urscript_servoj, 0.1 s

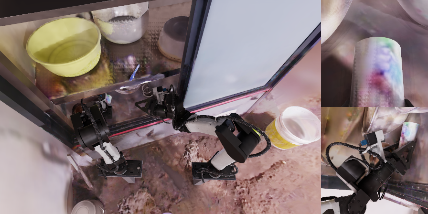R joints 46 89 39 36 -26 66, 253 137 177, 29 93 -21, 23 -28 -93, 78. L joints 31 95 21 37 22 22, 336 359 24, 83 6 -55, 1 -100 -9, 46. Camera -163 46 909, 50 0 -87, 3 -100 2
servoj([0.8018, 1.5568, 0.6881, 0.6325, -0.4542, 1.1543]) # right
rq_move(43) # right
servoj([0.5473, 1.6540, 0.3727, 0.6451, 0.3837, 0.3859]) # left
rq_move(130) # left

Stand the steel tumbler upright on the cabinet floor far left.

rq_move(46) # right
servoj([0.5147, 1.4364, 0.3231, 0.4282, 0.4050, 0.3830]) # left
rq_move(158) # left
